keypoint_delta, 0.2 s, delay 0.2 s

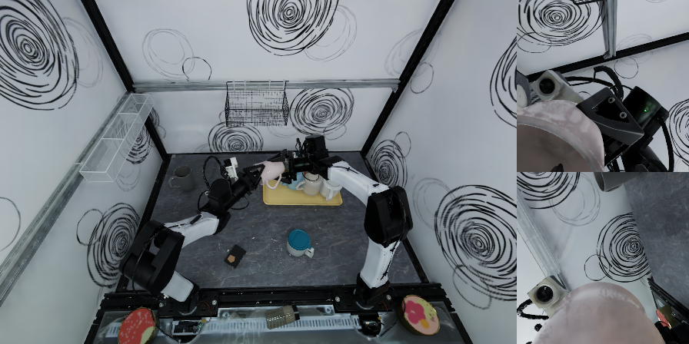R 56 617 541, -96 27 4, 23 90 -37, 75. L 11 584 506, 70 -15 69, 6 -96 -26, 40. Camera 875, 0 76 65, 100 0 0

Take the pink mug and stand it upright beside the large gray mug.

R500500500510537485490462515 L511499511499506502499496500
